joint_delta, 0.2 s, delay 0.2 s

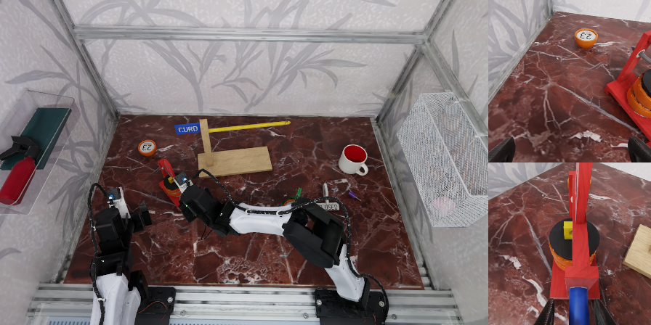R joints 65 122 82 5 18 12, 295 195 106, 62 57 -54, 68 -74 0, 35. L joints 14 27 12 -15 -1 -1, 240 366 124, 84 22 -49, 26 -97 0, 96. Camera -146 6 945, 57 0 -82, 2 -100 1

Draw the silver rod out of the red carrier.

R495498499502496497501 L500500500500500500501
